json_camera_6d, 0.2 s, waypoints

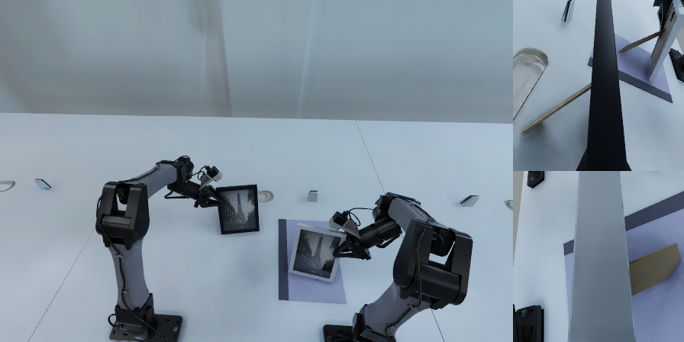R 254 256 728, -74 55 40, 22 -36 91, 13. L -130 115 848, 88 40 25, 9 37 -92, 14. Camera 828, -1 -68 -73
{"right": {"position": [0.254, 0.256, 0.728], "rotation": [-0.640, -0.754, -0.146, 0.219, -0.362, 0.906], "gripper": 0.013}, "left": {"position": [-0.130, 0.115, 0.848], "rotation": [0.461, -0.839, -0.290, 0.091, 0.370, -0.925], "gripper": 0.014}}

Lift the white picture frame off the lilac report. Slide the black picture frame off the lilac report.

{"right": {"position": [0.256, 0.249, 0.722], "rotation": [-0.647, -0.744, -0.165, 0.234, -0.400, 0.886], "gripper": 0.000}, "left": {"position": [-0.132, 0.109, 0.842], "rotation": [0.461, -0.839, -0.290, 0.091, 0.370, -0.925], "gripper": 0.000}}
